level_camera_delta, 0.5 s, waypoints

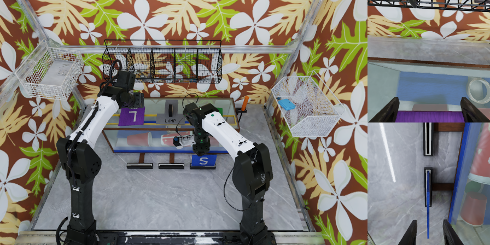R 69 742 447, 1 100 0, 0 0 100, 33. L -242 660 668, -4 77 64, 100 0 6, 75. Camera 895, 0 77 63, 100 0 0

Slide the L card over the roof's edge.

R501498498500500499501 L500500500501500500499
